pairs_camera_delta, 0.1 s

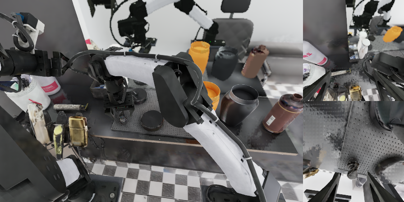R -116 55 626, 3 69 72, 98 -15 10, 60. L -293 -120 484, 22 -26 94, 97 13 -19, 92. Camera 539, -4 -69 -72

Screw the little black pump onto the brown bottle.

R: position x=-1 y=+8 z=+8 rotation rx=-0.1 ry=-0.8 rz=-1.5 grip=-1 | L: position x=+0 y=+0 z=+0 rotation rx=+0.1 ry=+0.1 rz=+0.0
